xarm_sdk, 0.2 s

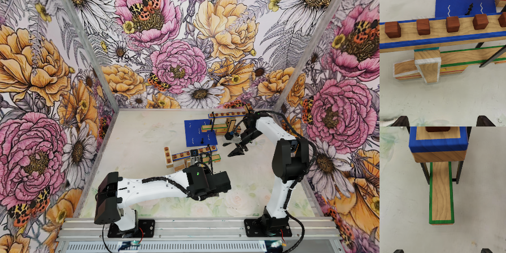R 332 -152 127, -19 69 -69, 97 24 -3, 64. L 184 21 194, 70 4 -71, 12 -99 6, 55. Camera -124 54 866, 64 -1 -77, -1 -100 1
right.set_servo_cartesian([332.4, -152.0, 127.0, -177.8, -46.0, 102.1])
right.set_gripper_position(587)
left.set_servo_cartesian([184.2, 21.5, 194.4, 175.0, -44.2, 10.2])
left.set_gripper_position(511)

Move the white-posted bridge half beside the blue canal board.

right.set_servo_cartesian([332.4, -151.9, 127.0, -177.9, -46.0, 102.0])
right.set_gripper_position(588)
left.set_servo_cartesian([195.9, 26.2, 142.9, 176.8, -57.7, 17.5])
left.set_gripper_position(516)
